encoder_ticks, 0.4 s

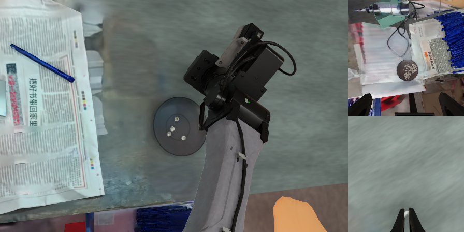R joints -22 143 123 -35 0 0, 574 -483 51, 52 -21 -83, -38 -92 -1, 8. L joints 12 77 99 -85 6 11, 276 295 309, 45 0 -90, 0 -100 0, 92. Camera 333 -144 715, 19 -38 -91, 10 -91 40
1795,3677,3449,1650,2052,2045,8,2190,2927,3170,1086,2119,2172,92

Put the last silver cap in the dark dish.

1790,3629,3418,1590,2051,2040,0,2190,2927,3170,1086,2119,2172,92
